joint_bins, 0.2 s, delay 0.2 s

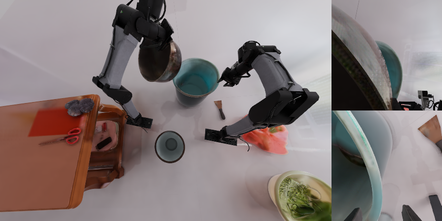R joints 6 99 90 -75 -11 28, 333 -242 349, 8 21 -97, -36 -91 -22, 44. L joints -28 102 132 -73 1 -64, 385 103 571, 63 -35 -70, 34 -68 65, 7. Camera -81 0 916, 27 15 -95, 20 -98 -10

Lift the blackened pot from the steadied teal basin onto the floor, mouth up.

114 124 112 137 131 101 156 135 123 106 134 129 141 0
